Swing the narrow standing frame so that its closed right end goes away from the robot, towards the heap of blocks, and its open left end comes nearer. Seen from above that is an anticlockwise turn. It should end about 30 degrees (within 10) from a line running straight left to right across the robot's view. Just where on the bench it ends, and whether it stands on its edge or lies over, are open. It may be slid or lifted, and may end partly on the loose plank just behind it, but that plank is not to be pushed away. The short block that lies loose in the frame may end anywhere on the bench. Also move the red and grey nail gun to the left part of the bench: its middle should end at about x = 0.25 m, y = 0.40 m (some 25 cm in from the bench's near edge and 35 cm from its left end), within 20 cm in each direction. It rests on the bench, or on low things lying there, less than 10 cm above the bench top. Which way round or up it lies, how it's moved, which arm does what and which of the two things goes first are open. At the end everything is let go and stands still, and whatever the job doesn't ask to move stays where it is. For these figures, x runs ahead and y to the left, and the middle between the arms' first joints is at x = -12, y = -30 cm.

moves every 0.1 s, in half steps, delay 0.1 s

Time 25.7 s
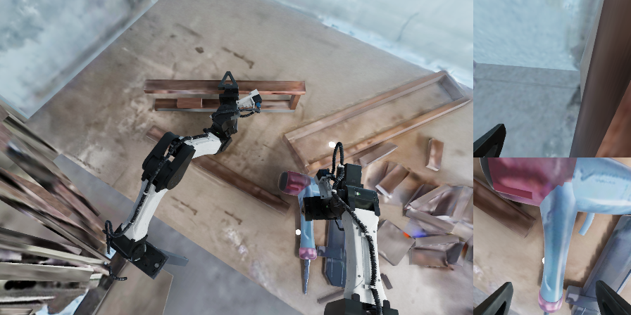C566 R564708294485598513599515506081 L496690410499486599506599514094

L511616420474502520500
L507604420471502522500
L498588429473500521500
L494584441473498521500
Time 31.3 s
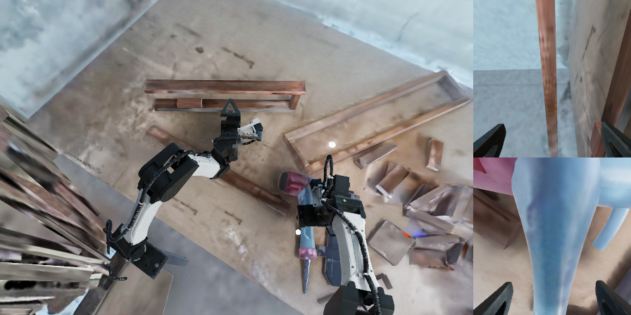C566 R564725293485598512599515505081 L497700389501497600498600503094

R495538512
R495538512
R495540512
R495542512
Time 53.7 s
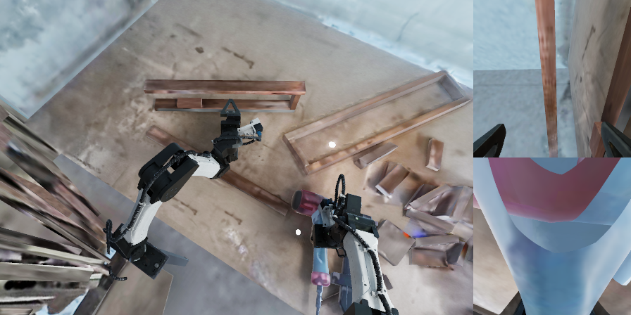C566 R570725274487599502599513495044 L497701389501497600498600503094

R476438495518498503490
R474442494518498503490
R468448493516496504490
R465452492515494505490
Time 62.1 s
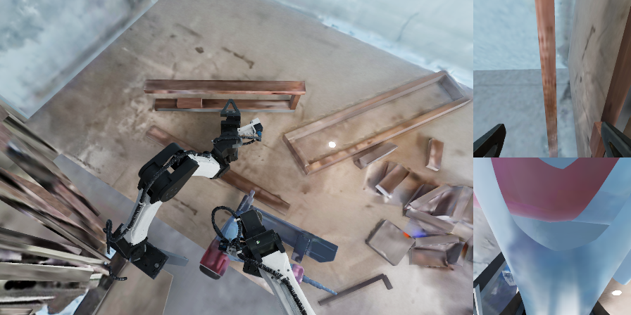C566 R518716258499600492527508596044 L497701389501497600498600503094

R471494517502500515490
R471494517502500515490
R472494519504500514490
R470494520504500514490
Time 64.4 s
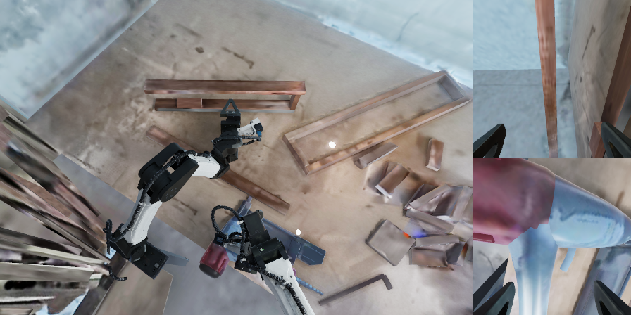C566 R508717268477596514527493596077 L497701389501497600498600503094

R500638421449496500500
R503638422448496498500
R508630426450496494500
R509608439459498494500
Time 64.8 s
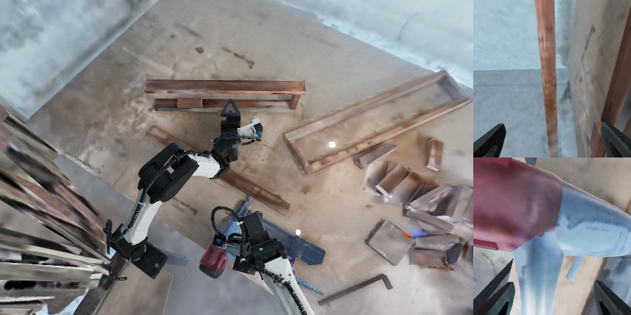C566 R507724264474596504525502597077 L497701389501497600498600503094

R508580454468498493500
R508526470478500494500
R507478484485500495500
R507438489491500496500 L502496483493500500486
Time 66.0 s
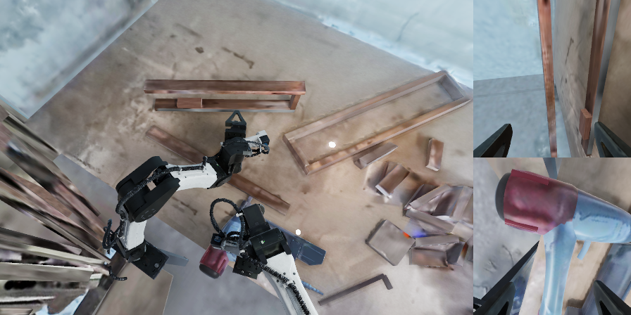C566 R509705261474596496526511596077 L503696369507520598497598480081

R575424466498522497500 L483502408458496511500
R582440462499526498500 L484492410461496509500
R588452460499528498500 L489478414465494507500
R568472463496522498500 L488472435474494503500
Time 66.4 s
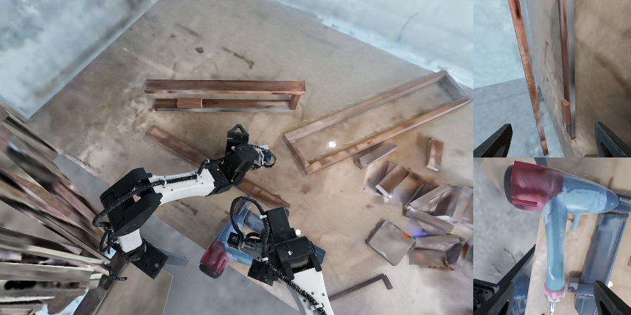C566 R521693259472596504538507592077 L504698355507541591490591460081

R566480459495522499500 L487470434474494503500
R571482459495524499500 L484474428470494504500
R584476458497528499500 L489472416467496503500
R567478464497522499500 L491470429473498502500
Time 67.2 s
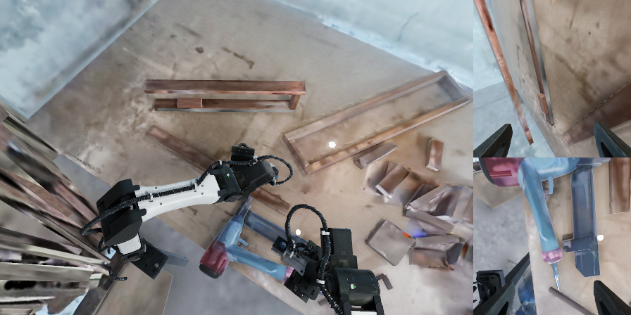C566 R544685252473595518562503578077 L507695335505564577487577437081

R556480461497518502500 L485482426470498504500
R559480459497520502500 L481490423467498507500
R574476457498524504500 L486492413465498507500
R556476465499518503500 L487494426472500507500
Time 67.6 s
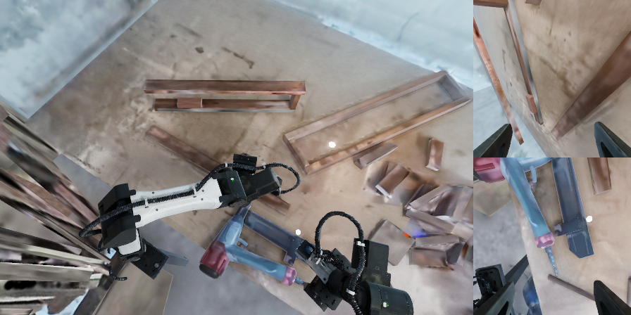C566 R556682248475594523572502569077 L508693324506573568487568428081

R554472466501516502500 L485506423469500511500
R556464470504518502500 L483514422466498513500
R570458466506524503500 L488512412463500512500
R555464471504518502500 L487512426469500514500
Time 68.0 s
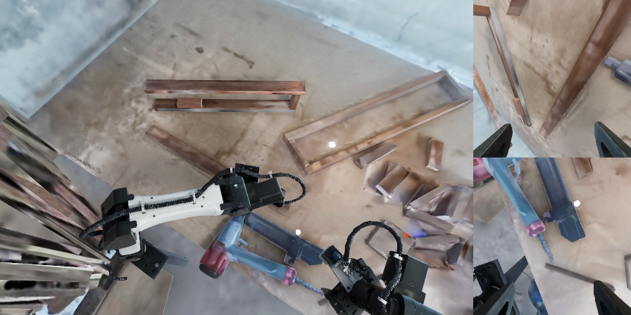C566 R567679245477593529581502559077 L510693313507582557486557419081

R542468473502514503500 L484518421467500515500
R536472474500512504500 L483520415462500515500
R542474476500514504500 L487522406461500516500
R528484481499510505500 L489522398460500514500
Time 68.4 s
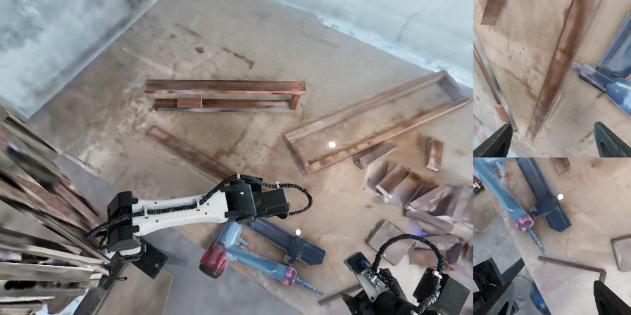C566 R576674241481592535586499551077 L511695302507590543483544412081

R510492490496504505500 L488524396458500515500
R496498493494500506500 L484526401459500517500
R497498495494500506500 L484526401458500515500
R497498495494500506500 L486528400458500515500
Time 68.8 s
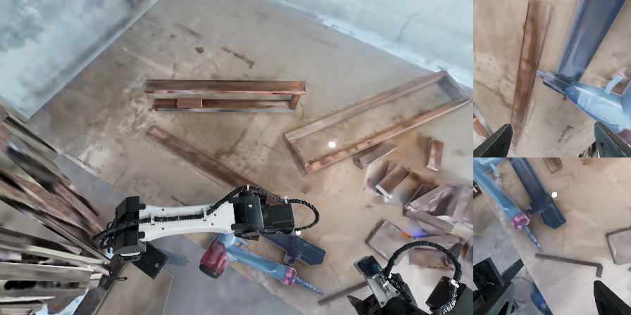C566 R577673241481591536587499549077 L513699288505596526481527406081

R497498495494500506500 L486526400458500515500
R499498494 L488526400459502517500
R499498494 L488524408461502516500
R500498496 L486520416465500516500
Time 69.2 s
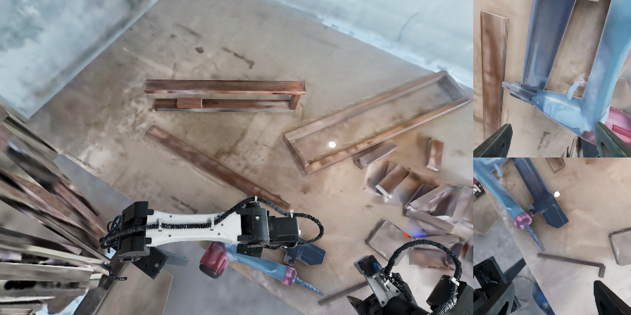C566 R577673240479592534587502550077 L515704274503600509478510403081

L484516428469500514500
L483508447478500513500
L484506456479500512500
L486508460481500511500
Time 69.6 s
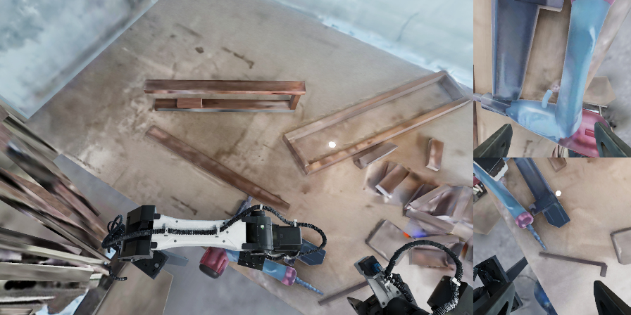C566 R577673240478592533587503550077 L515706267501600499477499403081

L486506460484500512500
L487506461485500511500
L487506466485500511500
L488504468486500508500
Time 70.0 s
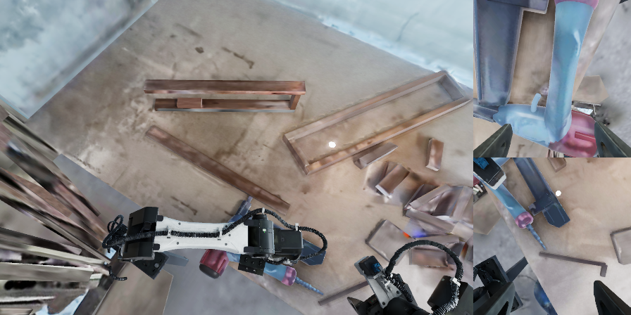C566 R577673240478592533587503550077 L515707263500600493477493403081

L489504469486500508500
L490504471489500509500
L489504477489500509500
L487504482492500509500
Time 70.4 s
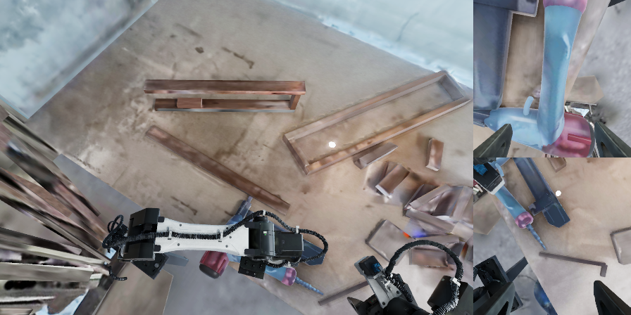C566 R577673240478592533587503550077 L515708260499599490477490403081

L489502485493500508500
L489500488493500508500
L489500488495500507500
L487500489495500507500
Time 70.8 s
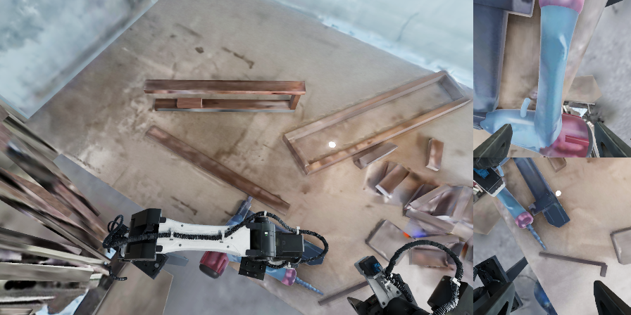C566 R577673240478592533587503550077 L515708259499599488477488403081

L486498492497500506500
L488498495
L492498498
L494498501
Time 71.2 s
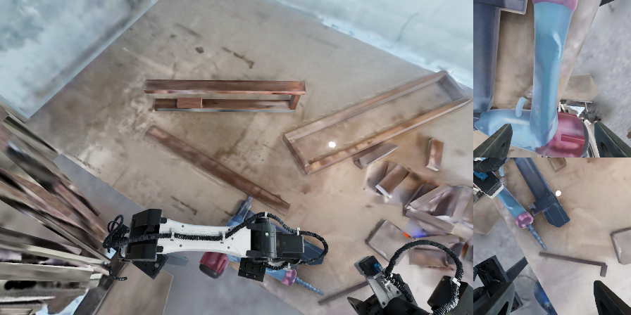C566 R577673240478592533587503550077 L514708258497599487478486404081

L497500502
hold
hold
hold
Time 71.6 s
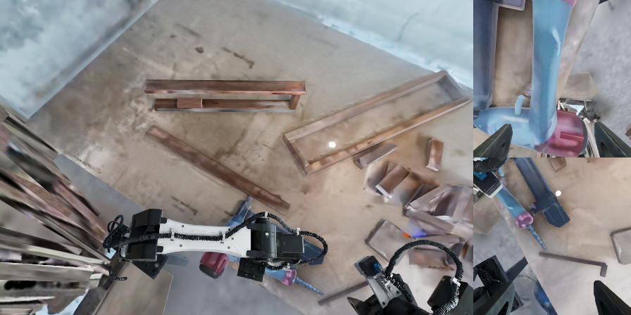C566 R577673240478592533587503550078 L514708258495599487478486404081

hold
L507522500500502500500
L513544502500504500500
L515568503
L518582503501506497500
L515566503500506496500
L515560503500506493500
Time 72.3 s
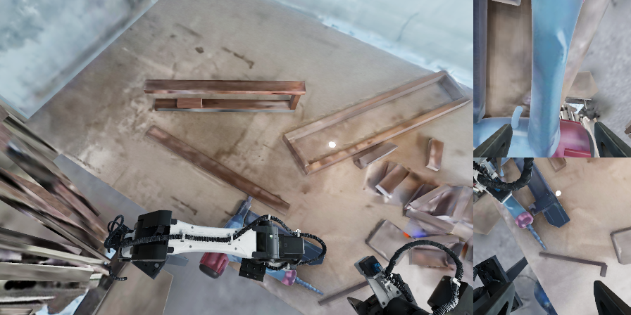C566 R577673240478592533587503550078 L514718258492599487478485404081

L515552503499504491500
L511554503500504493500
L509548504500504496500
L509542504500504496500
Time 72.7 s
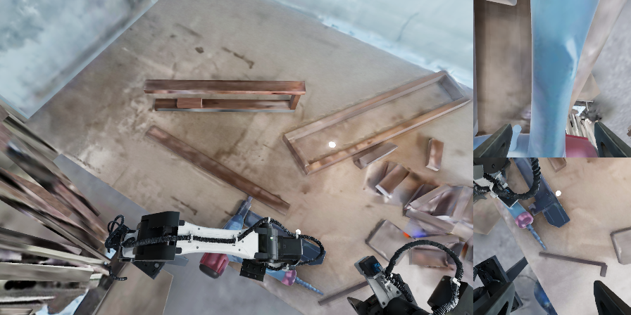C566 R577673240478592533587503550078 L515724258494599487477486404081

L506538503500504496500
L504536502
L502534503
L502534503
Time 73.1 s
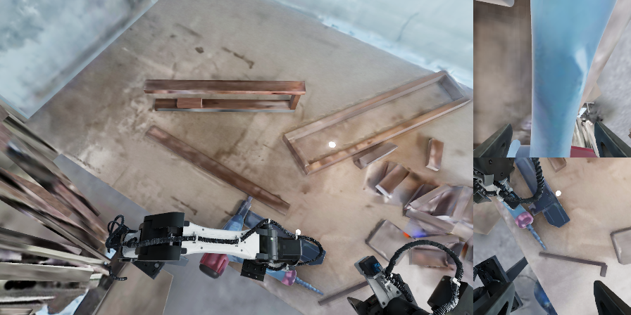C566 R577673240478592533587503550078 L516727258494599487477486404081

L502534503
L501532502
L499526503
L499520503
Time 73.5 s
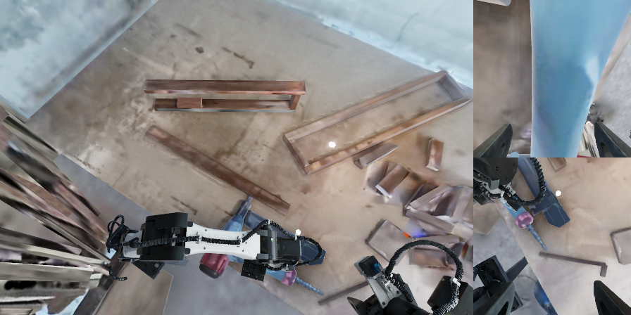C566 R577673240478592533587503550078 L516730258495599487477486404081

L499516503
L498516504
L498516504
L498516504
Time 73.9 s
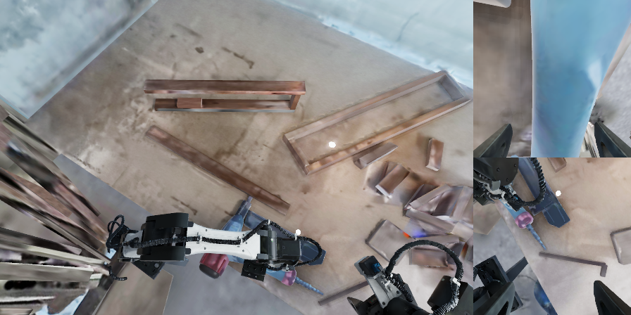C566 R577673240478592533587503550078 L516730258495599487477486404081

L497512502
L501506502
hold
hold
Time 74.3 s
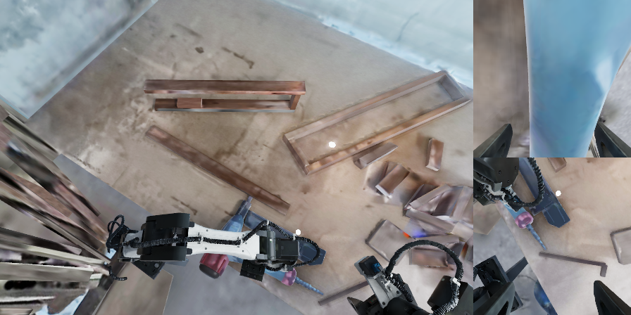C566 R577673240478592533587503550078 L516732258495599487475486404081

hold
hold
hold
L498500501500500500460
L497500499500500500460
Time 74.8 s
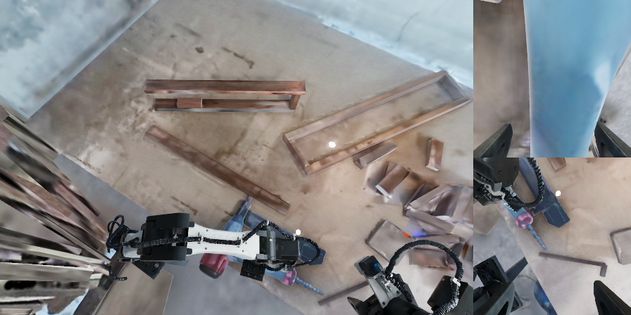C566 R577673240478592533587503550078 L516732258495599487475486404061

L498500501500500500460
L501500506504500500460
L500500507504500500460
L499500505504500500460
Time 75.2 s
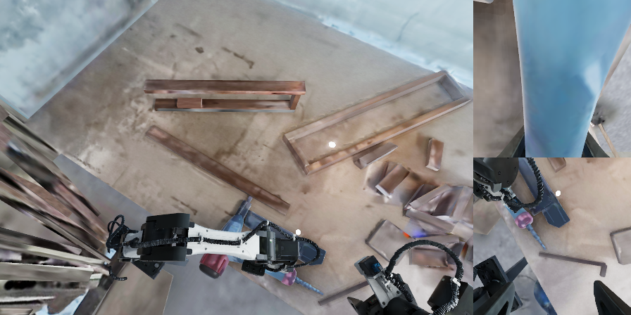C566 R577673240478592533587503550078 L516732257495599485475484405044

L498486501
L497472499
L497472499
L497472502
L498474504
L498474504
L498474504
L498474504
L498474504
L498474504
L498474504
L498474504
L498476504
L498476504
L498476504
L498476504
L501478502
L507478500
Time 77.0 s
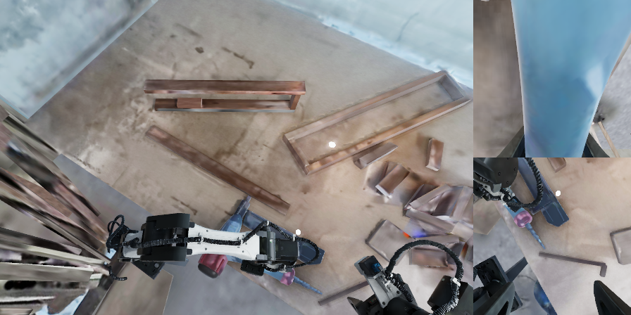C566 R577673240478592533587502550078 L514732258492599486475485404044

L511476498499498494490
L512476497498498492490
L512476497498498492490
L507466500498498492490
L502454503500498493490
L495442507500498493490
L490430510500498493490
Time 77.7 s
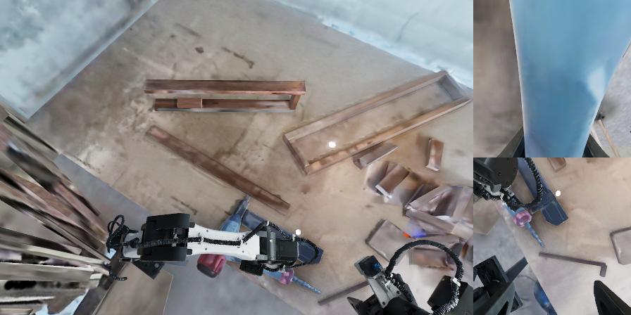C566 R577673240478592533587502550078 L513732258491599487475485404044

L486418512499498491490
L486406512500498488490
L486396515500498484490
L487386517501498481490
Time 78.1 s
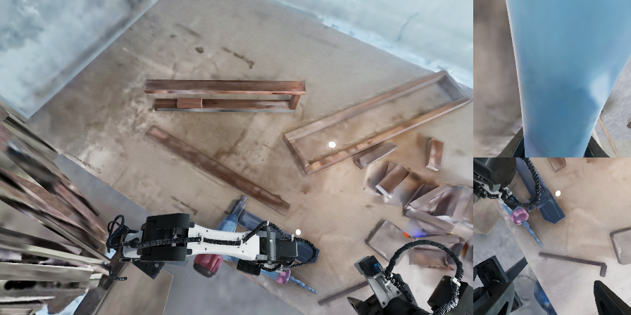C566 R577673240478592533587502550078 L510731258486598487476484404044

L485380522501496481490
L480384525501496481490
L475392528501496486490
L472398532501496486490
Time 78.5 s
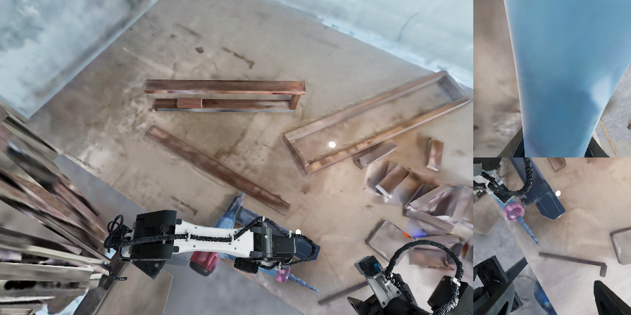C566 R577673240478592533587502550078 L508722260489599487476485404044

L468402537501494486490
L466402541501494486490
L461404548501492486490
L452410553501492486490
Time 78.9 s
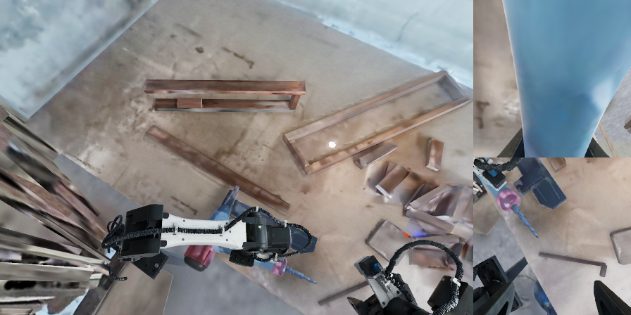C566 R577673240478592533587502550078 L505715265490599487479485403044

L445418557502492487490
L439426558503492489490
L437434559502492492490
L439440558502492492490
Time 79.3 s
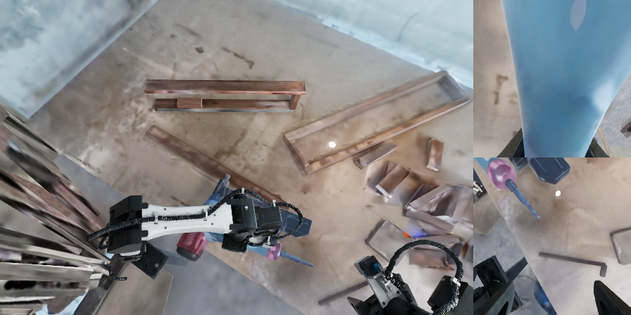C566 R577673240478592533587502550078 L499708274492599486485485402044

L443444556501494490490
L445448557503494489490
L444452563503494489490
L440456567503494489490
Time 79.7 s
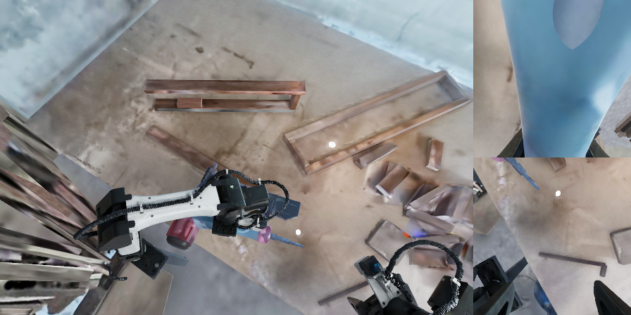C566 R577673240478592533587502550078 L492704284493599485491485402044

L436462572504494491490
L435466575504494491490
L443470561505496493490
L445472560507498492490
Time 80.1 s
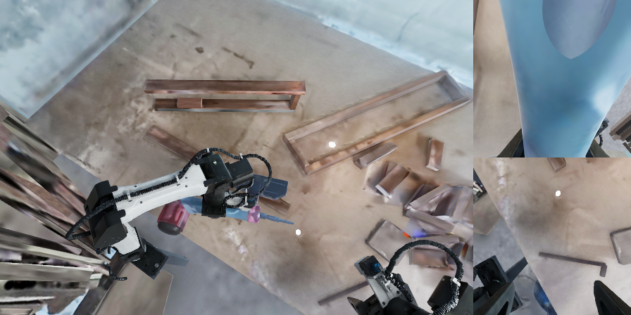C566 R577673240478592533587502550078 L484702297495599484498484401044

L445474560507498492490
L451474551506500490490
L444474555506496490490
L436474558507494492490
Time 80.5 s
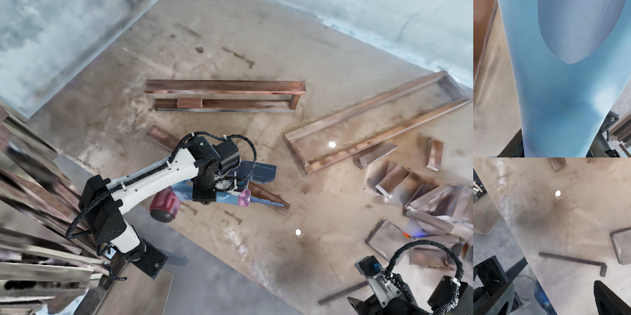C566 R577673240478592533587502550078 L477702306496599483502483401044

L440476549507496492490
L432476546508494493490
L428476544510494494490
L433474536509494492490
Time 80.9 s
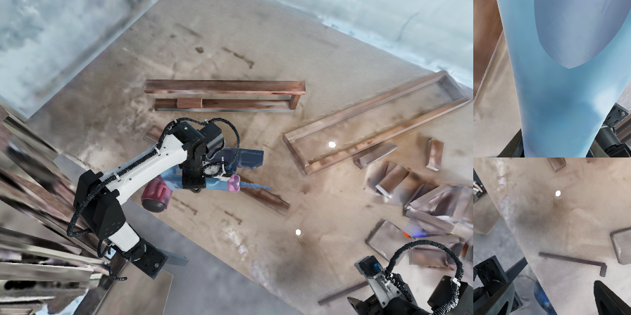C566 R577673240478592533587502550078 L468703316498598482508482402044

L426474536510492494490
L420474537511490496490
L428474531511492496490
L420476530511490496490
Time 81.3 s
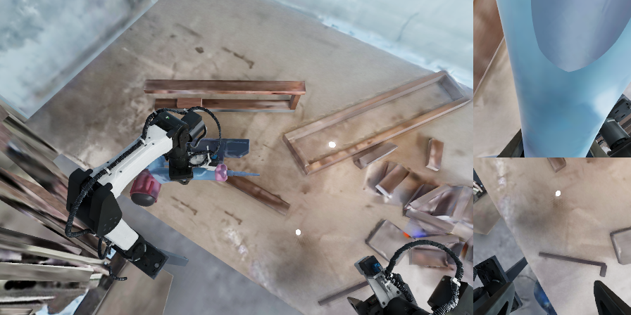C566 R577673240478592533587502550078 L457702322500598482516482403044

L417476528512490497490
L425476523512492497490
L421476523512490497490
L416478523512488497490
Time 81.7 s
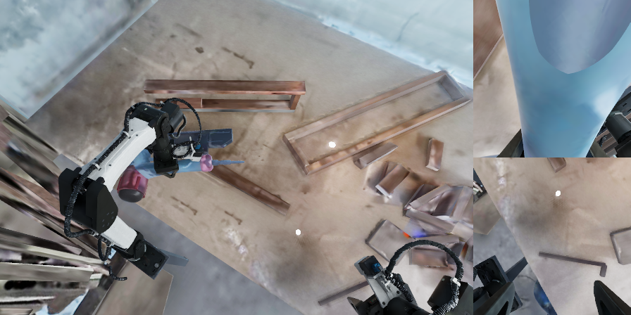C566 R577673240478592533587502550078 L446702327502598481524482405044

L426478520512488497490
L420478518513484499490
L417478516513484499490
L425480514512486500490
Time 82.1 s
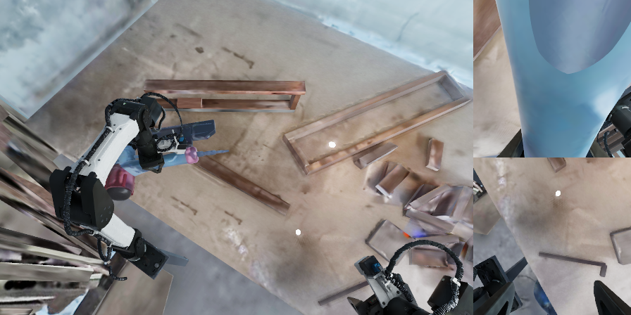C566 R577673240478592533587502550078 L434702331504598482533481408044

L420480514513484502490
L416480514513480502490
L424480512513484502490
L418482515513482502490
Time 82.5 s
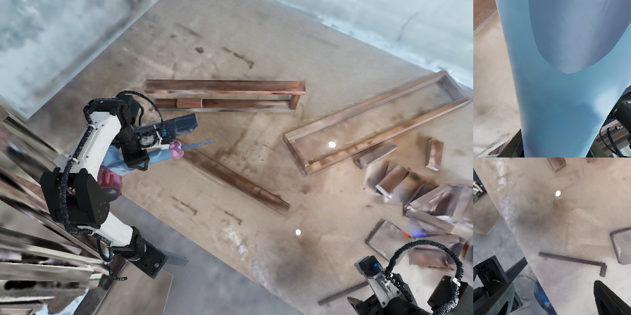C566 R577673240478592533587502550078 L422702332507598482544481412044

L413482518514480504490
L423482519514482504490
L417482525512480505490
L411484531513478506490
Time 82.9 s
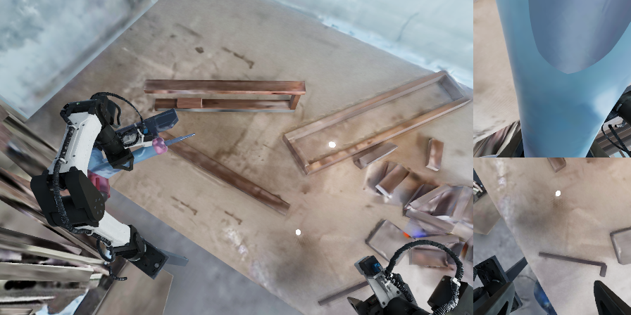C566 R577673240478592533587502550078 L410702331510598483555481419044

L419484536513482506490
L411488542513480506490
L405490544511478507490
L413490541511482507490
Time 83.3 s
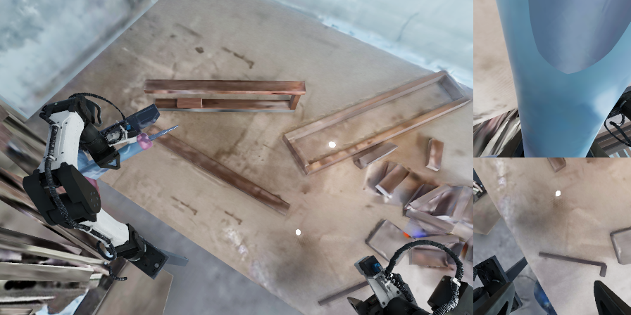C566 R577673240478592533587502550078 L399702333512598484565480427044

L410494548512476509490
L410496552512470509490
L429494548512478509490
L434496554512474509490
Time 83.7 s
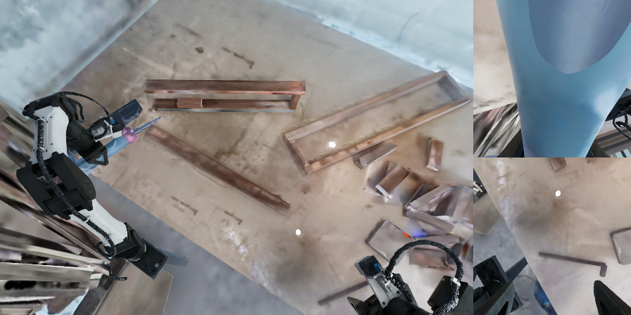C566 R577673240478592533587502550078 L387704338514598485574480435044

L442496559512470509490
L446498571512464509490
L447502577513458511490
L456504579515456510490
